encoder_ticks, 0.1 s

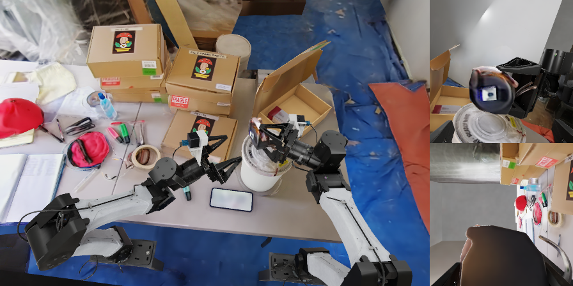R joints 7 69 45 18 -57 85, 316 -116 307, 43 90 -4, -2 -4 -100, 74. L joints -47 76 35 54 11 -19, 260 -26 309, 52 -83 21, -85 -46 28, 94. Camera -81 -5 916, 50 3 -86, 9 -100 2
2130,2829,2564,2254,1395,3019,74,1509,2913,2446,2661,2168,1831,94

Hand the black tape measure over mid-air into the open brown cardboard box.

2103,2868,2618,2213,1396,2957,61,1533,2875,2414,2590,2219,1848,95
